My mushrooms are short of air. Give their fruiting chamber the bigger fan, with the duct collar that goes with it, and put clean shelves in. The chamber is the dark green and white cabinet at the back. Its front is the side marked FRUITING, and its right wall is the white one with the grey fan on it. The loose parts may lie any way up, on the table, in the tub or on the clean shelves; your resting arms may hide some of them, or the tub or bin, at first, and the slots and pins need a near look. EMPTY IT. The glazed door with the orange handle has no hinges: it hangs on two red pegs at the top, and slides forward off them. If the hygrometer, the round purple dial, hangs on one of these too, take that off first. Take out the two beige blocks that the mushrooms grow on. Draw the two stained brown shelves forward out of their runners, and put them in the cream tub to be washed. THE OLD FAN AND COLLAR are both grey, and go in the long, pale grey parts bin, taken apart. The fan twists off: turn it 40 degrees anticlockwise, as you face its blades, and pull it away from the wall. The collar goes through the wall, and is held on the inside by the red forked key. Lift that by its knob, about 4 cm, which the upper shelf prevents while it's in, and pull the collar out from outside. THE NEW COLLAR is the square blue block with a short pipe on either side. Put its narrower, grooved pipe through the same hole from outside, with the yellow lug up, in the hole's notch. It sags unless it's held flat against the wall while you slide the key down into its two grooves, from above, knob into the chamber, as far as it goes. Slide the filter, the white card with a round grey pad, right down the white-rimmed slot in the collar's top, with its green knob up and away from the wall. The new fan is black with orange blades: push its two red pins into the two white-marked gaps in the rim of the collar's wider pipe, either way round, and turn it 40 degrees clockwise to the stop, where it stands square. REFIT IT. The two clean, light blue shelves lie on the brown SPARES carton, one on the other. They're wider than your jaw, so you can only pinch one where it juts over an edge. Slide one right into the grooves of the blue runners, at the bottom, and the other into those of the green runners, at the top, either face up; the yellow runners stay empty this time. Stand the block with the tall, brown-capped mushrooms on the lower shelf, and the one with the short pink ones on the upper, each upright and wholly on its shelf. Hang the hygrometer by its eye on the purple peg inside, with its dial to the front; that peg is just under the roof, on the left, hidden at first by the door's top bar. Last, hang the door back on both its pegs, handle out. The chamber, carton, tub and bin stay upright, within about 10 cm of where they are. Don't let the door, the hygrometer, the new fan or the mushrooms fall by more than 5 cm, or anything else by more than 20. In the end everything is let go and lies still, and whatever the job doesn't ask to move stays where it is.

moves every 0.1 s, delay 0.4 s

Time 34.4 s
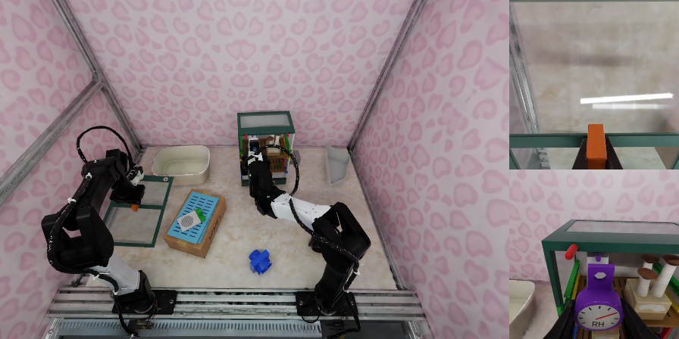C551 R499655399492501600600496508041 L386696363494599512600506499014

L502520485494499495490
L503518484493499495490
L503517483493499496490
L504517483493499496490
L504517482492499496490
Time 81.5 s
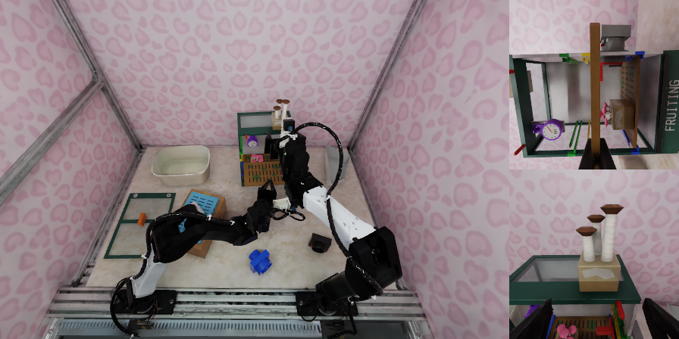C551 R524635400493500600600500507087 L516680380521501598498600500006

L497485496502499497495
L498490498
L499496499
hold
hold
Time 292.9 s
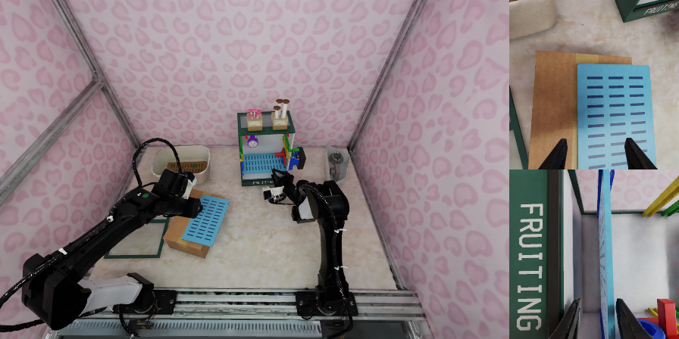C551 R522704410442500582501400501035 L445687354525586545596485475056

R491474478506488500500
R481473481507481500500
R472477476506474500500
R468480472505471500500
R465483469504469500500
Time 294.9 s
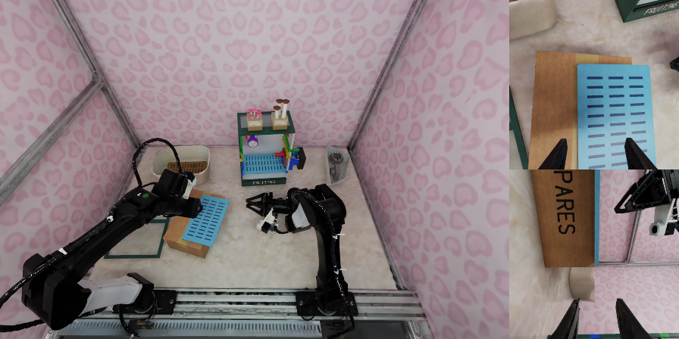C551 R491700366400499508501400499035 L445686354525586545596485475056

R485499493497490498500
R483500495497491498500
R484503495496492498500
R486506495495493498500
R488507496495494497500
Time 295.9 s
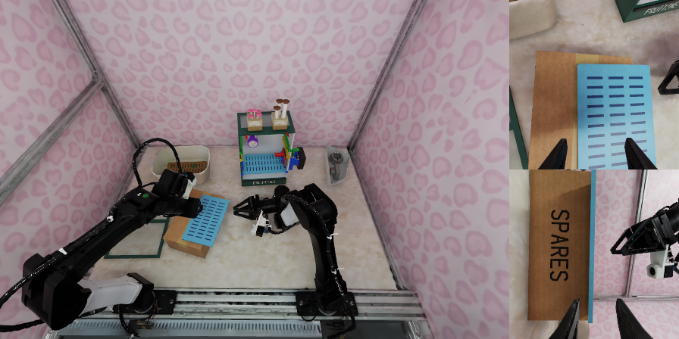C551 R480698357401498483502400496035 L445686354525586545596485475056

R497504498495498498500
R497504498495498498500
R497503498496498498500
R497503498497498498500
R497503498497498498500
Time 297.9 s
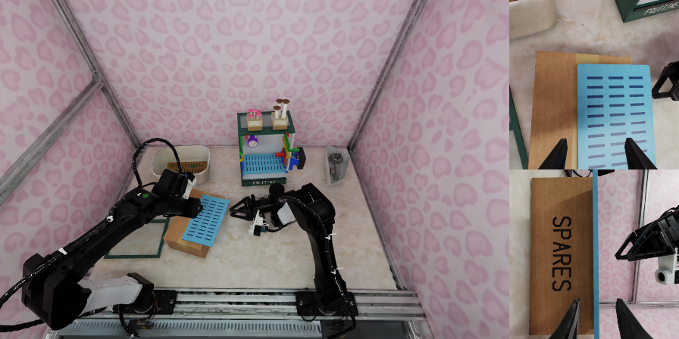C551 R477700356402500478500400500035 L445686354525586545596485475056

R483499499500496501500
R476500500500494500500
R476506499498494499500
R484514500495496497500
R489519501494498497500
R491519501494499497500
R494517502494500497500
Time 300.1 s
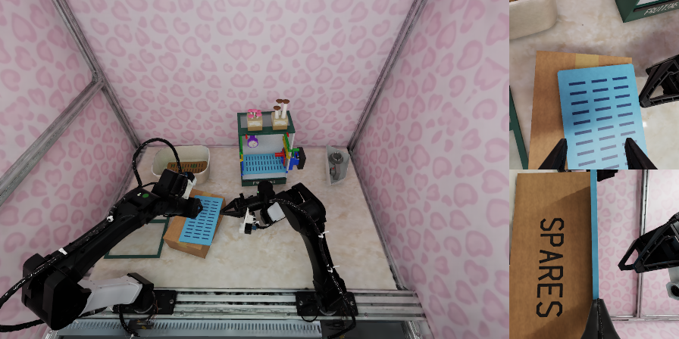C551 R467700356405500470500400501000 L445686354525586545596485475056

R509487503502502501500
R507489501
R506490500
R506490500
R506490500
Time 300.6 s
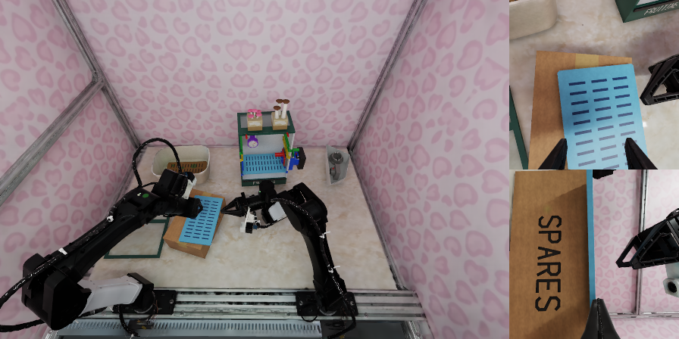C551 R468699357404499472500400501000 L445686354525586545596485475056

R505491500
R503495500
hold
R501503499
R500502499
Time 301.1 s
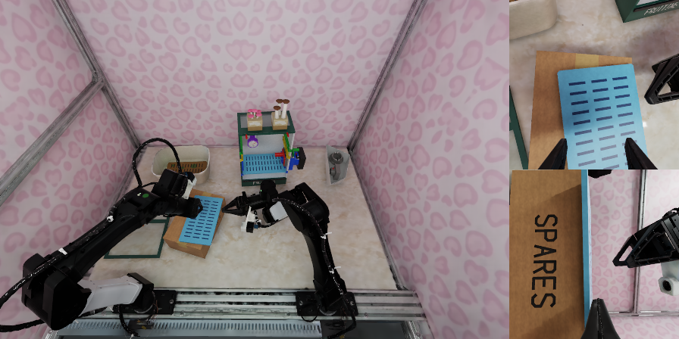C551 R469697357404499473501400500000 L445686354525586545596485475056

hold
hold
R506503499500503500500 L494505506500497500494
R513506497500506500500 L489510512500494500494
R517506497501507500520 L485514517500492500490
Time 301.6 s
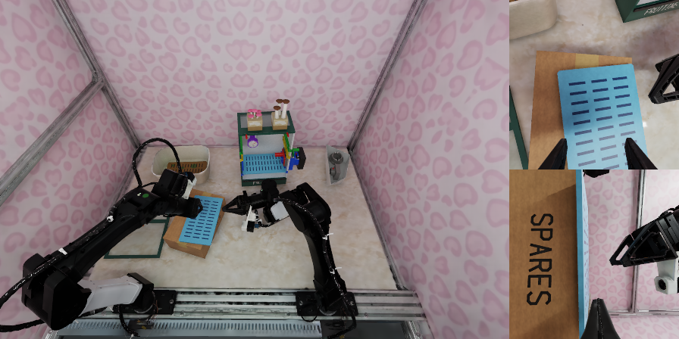C551 R469696357404499473501400500000 L445686354525586545596485475056

R516502500504507501520 L484520518499492500493
R511498503506505502540 L486525515498493501493
R508499503505503503540 L489526512498494501500
R504498502505502503527 L494525508499497500500
R502499501504501502507 L497525504
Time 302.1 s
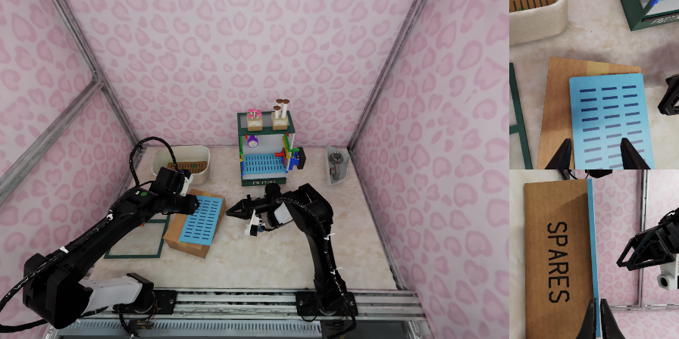C551 R474700355403501477498400505012 L442687358523585547597485480046

L499523502
L500520501
L500518501
L500518501
L500516500
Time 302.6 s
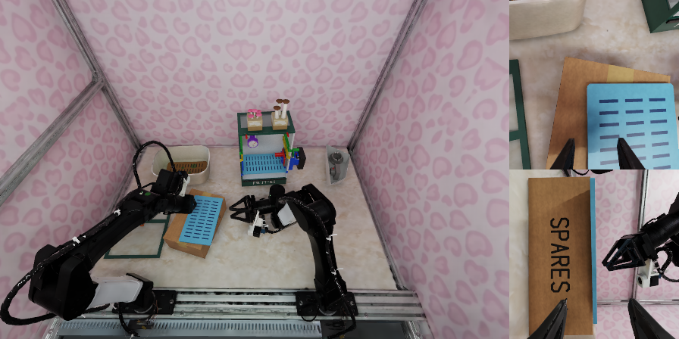C551 R477699356402500480500400501059 L439694361520585548598485486041

R500502501 L499513499
R500502501 L504511497
R500503501 L509510496
R499503501 L513510494
R499503501 L515511493497500501500
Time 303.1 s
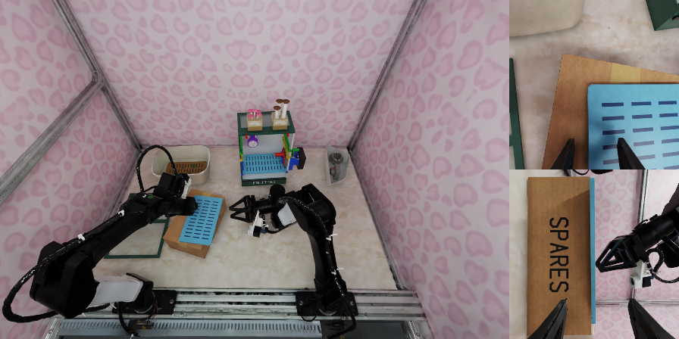C551 R477699356402500480501400499059 L439698362520585549598485486041

R500503500 L515510494498500502500
L514508495498499502500
L516507495
L518505496
L513504498
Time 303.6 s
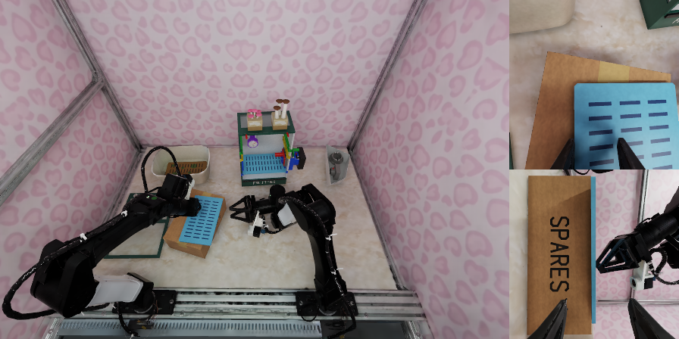C551 R477699356402500481501400499059 L443698361522585548598483485041

L508504499
L502504500
L501504500
L498501501499499501515
L494498502499499501515
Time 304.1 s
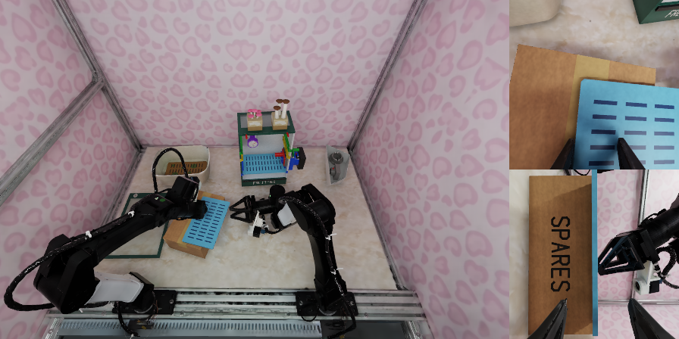C551 R477699356402500481500400499059 L449699359521585548598484485041

L494490497499500502508
L495484491
L496485492
L495483490
L494484489
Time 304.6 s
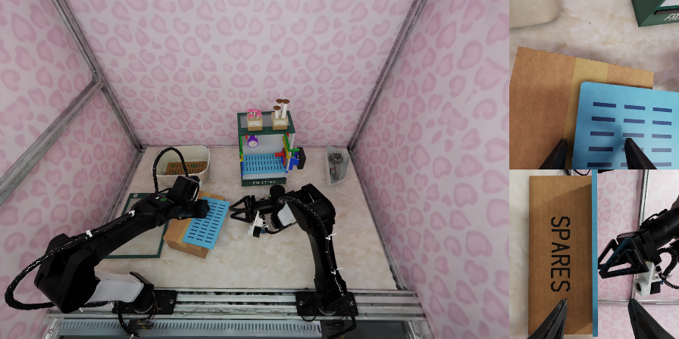C551 R477699356402500481500400499059 L449698360521585548598484486055

L493483489
L494487490
L495489491
L496491491
L496489492
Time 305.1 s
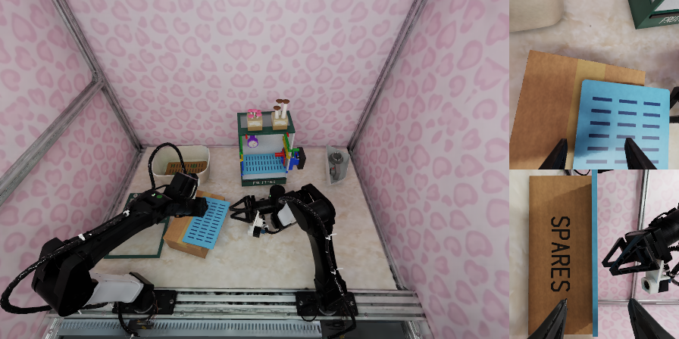C551 R477699356402500481500400499059 L448693358521586547598484486055

L496487492
L496486492
L496488492
L496491493
L496494494
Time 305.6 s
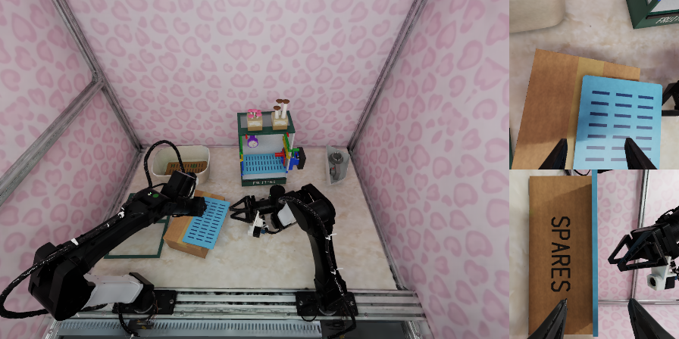C551 R477699356402500481500400499059 L448690357520586547598485486055

L496496495
L497496496
L497495496
L497495496
L497496497
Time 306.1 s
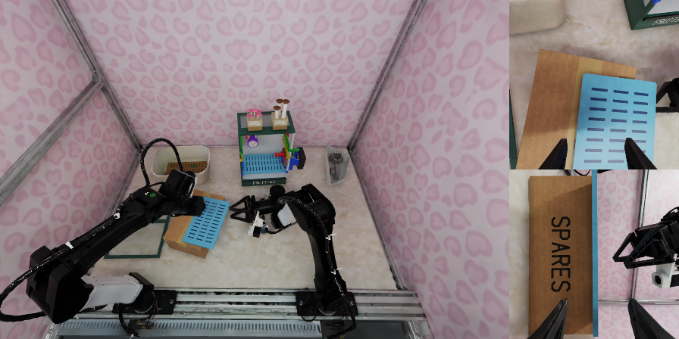C551 R477699356402500481500400499059 L447688356520586547598485486055

L498497499
hold
hold
hold
hold
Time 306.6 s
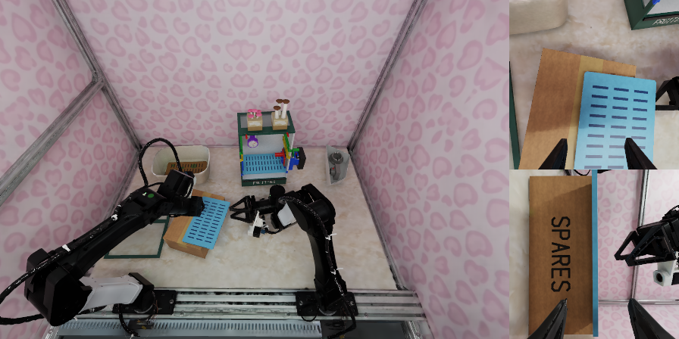C551 R477699356402500481500400499059 L447687355520586547598485486055

R494500498500498500500
R487500497500496500500
R483499497500494500500
R481497497500493500500
R485497498500495500500
R488498498499496500500
R489499498499496500500
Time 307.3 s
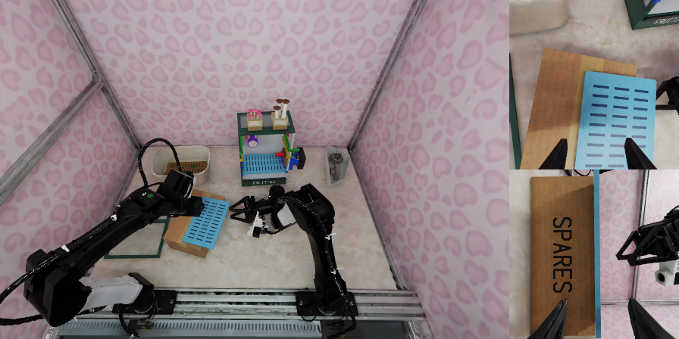C551 R476700356402500480500400500059 L446686355519586547598485486055

R488498498499495500500
R489496498499495500500
R489496498499496499500
R489497497498497499500
R490498497498497499500
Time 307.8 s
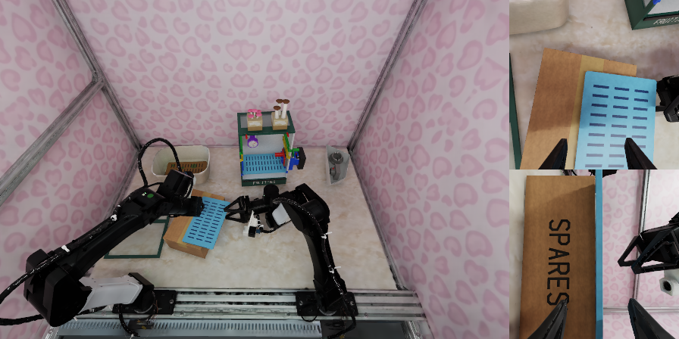C551 R471700355403499476501400499059 L446686355519586547598485486055

R492497498
R495497500
R496498501
R496498501
R496498501
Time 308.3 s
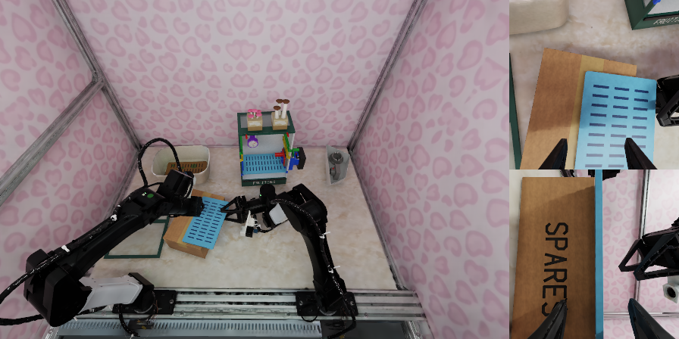C551 R468700354404499473501400499059 L446686355519586547598485486055

R496498500
R497499499
hold
hold
hold
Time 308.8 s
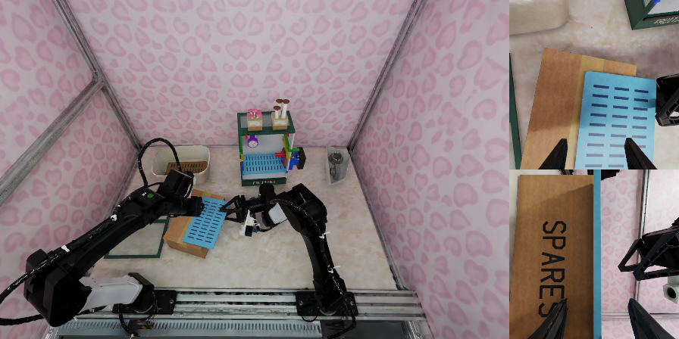C551 R468700355404499473501400499059 L446686355519586547598485486055

hold
R501499500501500500460
R501499500501500500460
R501499500501500500461
R501499500501500501480
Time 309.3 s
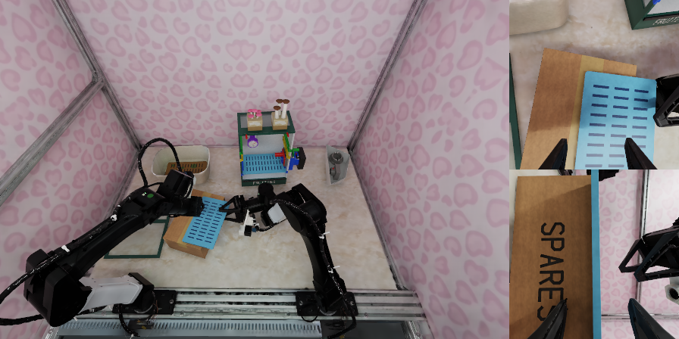C551 R467700355404500472500400500059 L446686355519586547598485486055

R501498500502500501494
R501498500501500501495
R501498500501500501495
R505494502
R509490503501502501495
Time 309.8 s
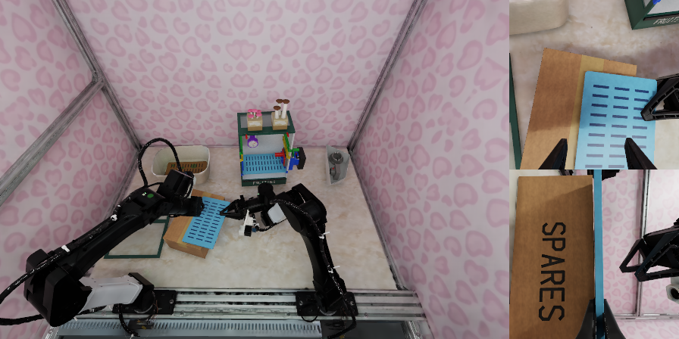C551 R467700355404500472500400501006 L446686355519586547598485486055

R510488503
R511485504501503501494
R509485503501503501495
R506486501
R504488500
R503489500
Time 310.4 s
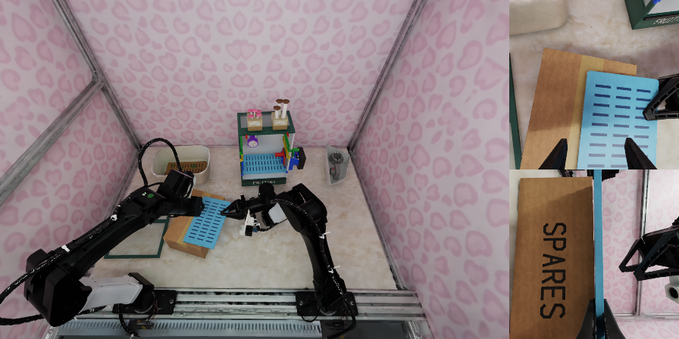C551 R468700355404500472500400501006 L446686355519586547598485486055

R503489501
R503489501
R502490501
R501493501
R501497501
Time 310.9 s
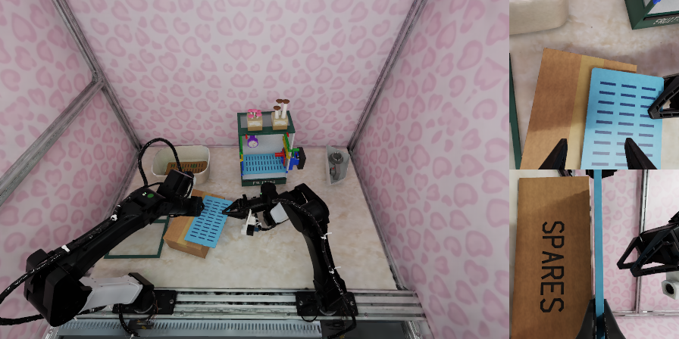C551 R469699355404500473500400501006 L446686355519586547598485486055

hold
hold
hold
hold
hold
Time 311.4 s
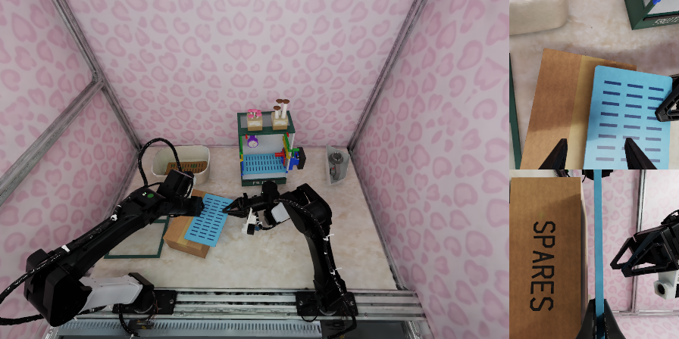C551 R470696355404499474501400500006 L447686355519586547598485486055

R512499509500503499495 L495488500
R523497518500507499495 L489477501500499499500
R533495526499510499495 L485468500
R525497520500507499495 L485479496
R523497517499507499494 L490483496501503500500
R525498516498508498495 L495484497504505499500
R531496519498510498495 L496475503509506498500
R525496517499508499495 L498476503509505498500
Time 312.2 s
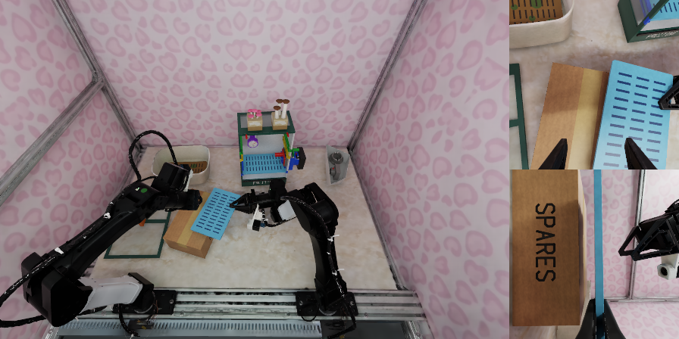C551 R478694362401499483501400500006 L445678358521584551598484487055

R525495517499510499495 L501479506512505497507
R526495516498512499495 L504485508513506497507
R530493517497514498495 L504488510514507497500
R535486520498518498495 L505487513517508497500
R536483519498521498495 L507482517520509496500
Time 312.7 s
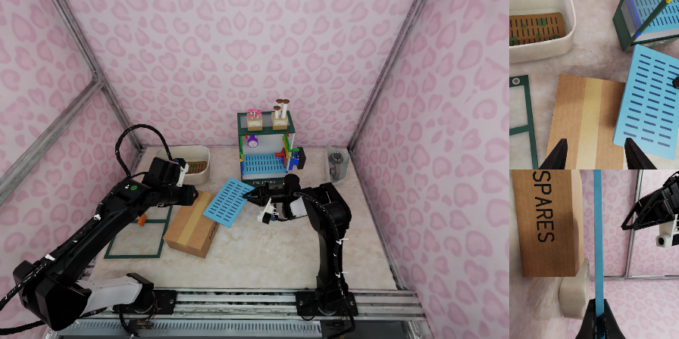C551 R490692370400500496500400500006 L443672359523580555597484481057

R525489513498516498495 L507482514518508496500
R521489509497518499495 L508477517520509496507
R522488508496520498495 L509474518523510495507
R524483504495524498495 L511471520525511495507
R526475505496527498495 L512467521528512494500
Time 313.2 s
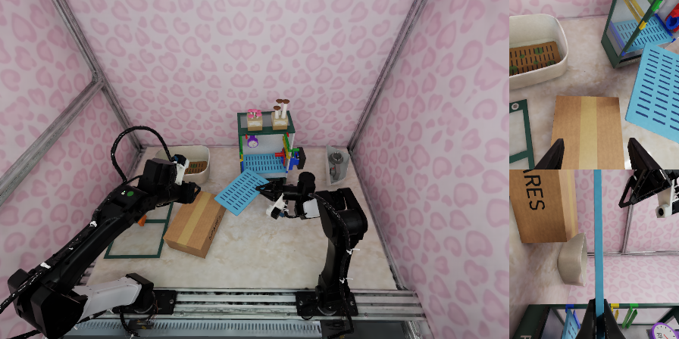C551 R503685375401501517499400502006 L445667363531569565594485471061

R521476502496527499495 L514463522529512494506
R518480500494527499494 L515462522530513494500
R517484501493528499495 L515458520531513494505
R517485502492528498494 L515458520531513494500
R518487507492527498494 L511469513523510495500
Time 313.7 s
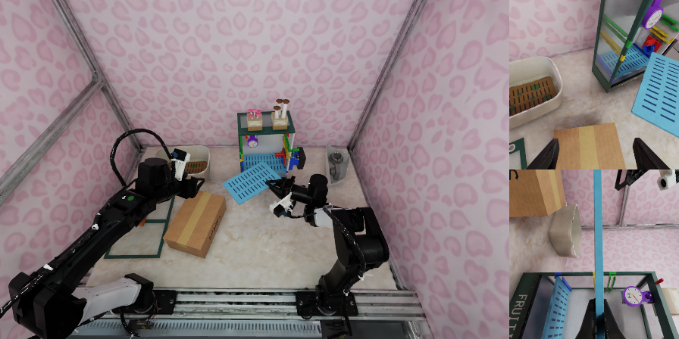C551 R512674375410502543499400502006 L449661371542550576590489458072

R520492511492525498494 L507479506516507497500
R519498514492521498495 L504486501510504498500
R513500513494516498495 L502492499506503498500
R508496515497510499495 L501497499504502499500
R503491515500506500495 L500499499503502499500
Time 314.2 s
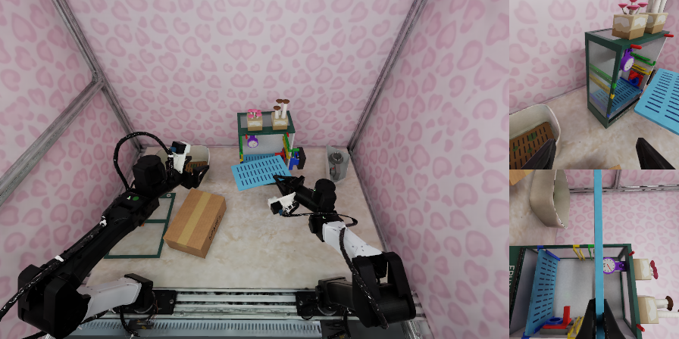C551 R519662372428504569499400504006 L453650378554524581583498445077

R501486516502504500495
R500486517503503500495
R500487517503503500495 L500498499
R500488517503502501495 L500499499
R500487516504502501495
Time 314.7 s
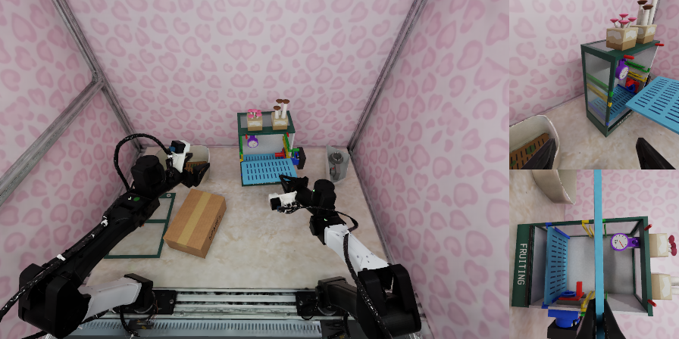C551 R524665375441513580498401514006 L454647378557518580582500442077

R498486513504501501495
R498484510505501501495
R497482509506500501495
R497482509505500501495
R497482508505500501495
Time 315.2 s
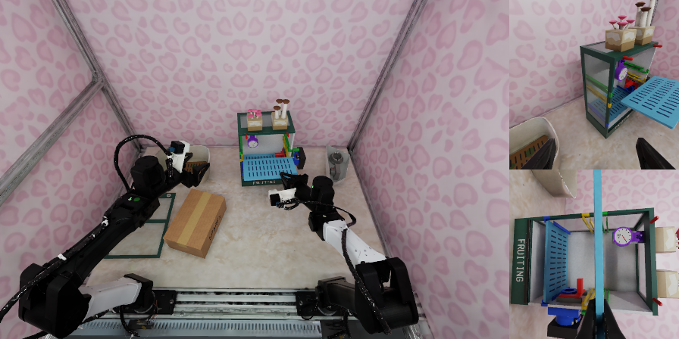C551 R525666378443515581498401516006 L454647378557517580581500442077

R498485507505500501494
R499491504504500501495
R499496502
R499497501
R499497500
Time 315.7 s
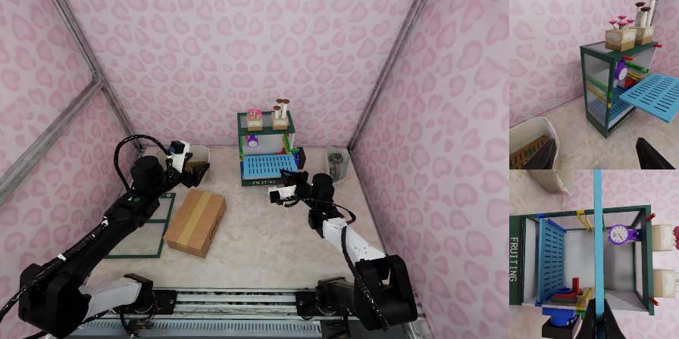C551 R525664380444513582498401514006 L454647378557517580581500442077

R499498500
hold
hold
hold
hold
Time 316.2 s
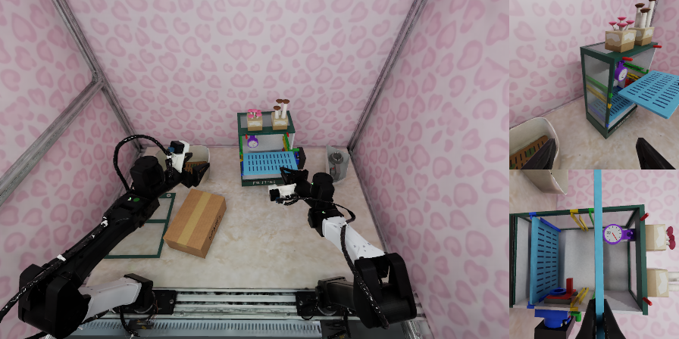C551 R525662381444510582499401512006 L454647378557517580581500442077

R497501501
R495502503499498500495
R494501505
R495499505
R496496502
R498495501
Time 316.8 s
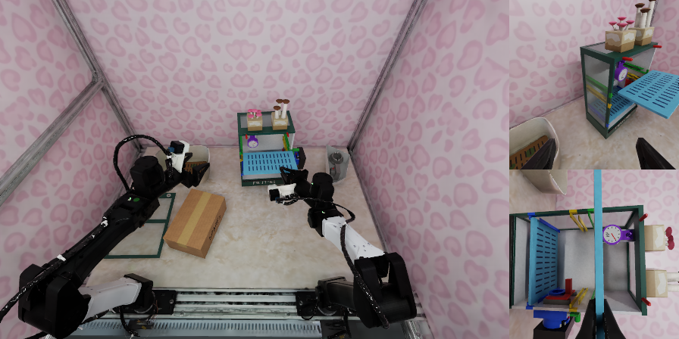C551 R525662381444510582499401512006 L454647378557517580581500442077

R498495500
R499496500
R499497500
R499498500
hold
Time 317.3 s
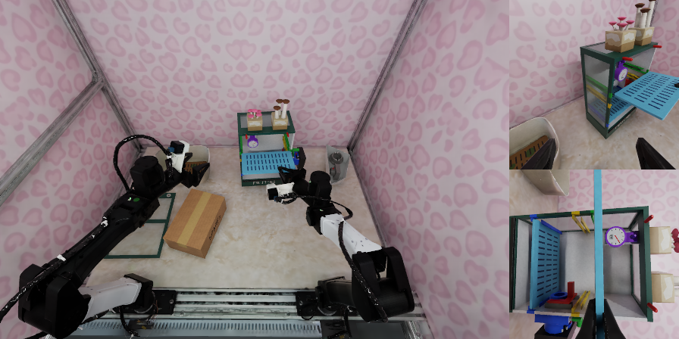C551 R523663382443511582499401513006 L454647378557517580581500442077

hold
hold
hold
R500500502
R501500505
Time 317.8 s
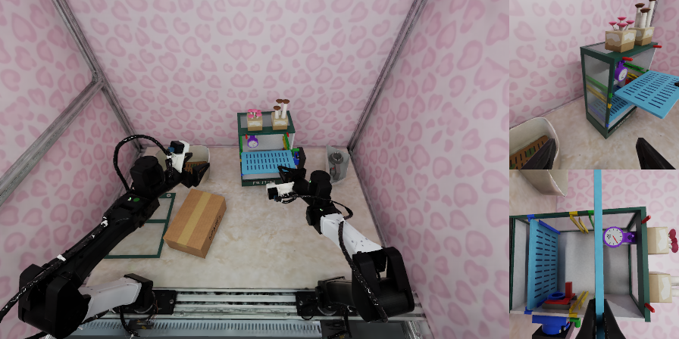C551 R523662382443510582499401512006 L454647378557517580581500442077

R502500507
R502500508
R502500508
R502500508
R500500500500500500495
R500500500
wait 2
